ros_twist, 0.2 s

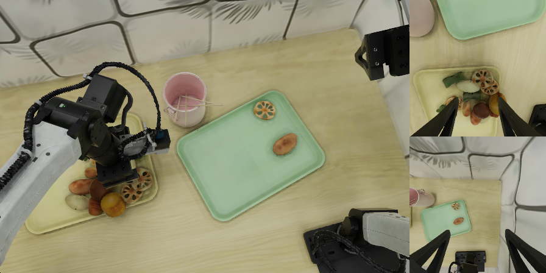R 282 -371 305, 48 -2 -88, -1 -100 2, 94. L 258 111 87, -11 -18 -98, -99 -1 11, 65. Camera 57 -3 797, 30 -8 -95, -25 -97 0

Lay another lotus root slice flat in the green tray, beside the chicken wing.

right_twist: {linear: {x: 0.000, y: 0.000, z: 0.000}, angular: {x: 0.00, y: 0.00, z: 0.00}}
right_gripper: {position: 0.094}
left_twist: {linear: {x: 0.002, y: -0.002, z: 0.001}, angular: {x: 0.02, y: 0.00, z: -0.02}}
left_gripper: {position: 0.065}
